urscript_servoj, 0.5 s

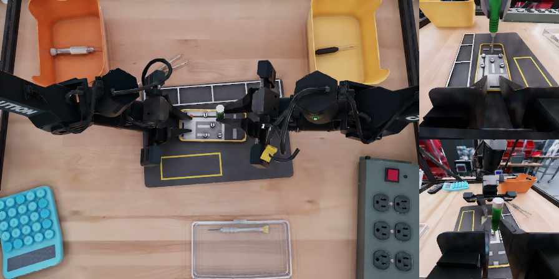R joints -8 99 33 42 -1 0, 54 -27 90, 10 91 -40, 99 -11 0, 14. L joints 12 109 32 41 11 8, 55 48 15, -2 -83 -56, -100 2 0, 21. Camera -110 -5 699, 19 1 -98, 0 -100 -1
servoj([-0.1360, 1.7294, 0.5782, 0.7377, -0.0251, -0.0064]) # right
rq_move(212) # right
servoj([0.2176, 1.8966, 0.5615, 0.7194, 0.1920, 0.1381]) # left
rq_move(188) # left

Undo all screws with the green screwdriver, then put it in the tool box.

servoj([0.0907, 1.8008, 0.7316, 0.5319, 0.6634, 0.3555]) # right
rq_move(255) # right
servoj([0.2153, 1.8896, 0.5671, 0.6860, 0.1880, 0.1368]) # left
rq_move(190) # left
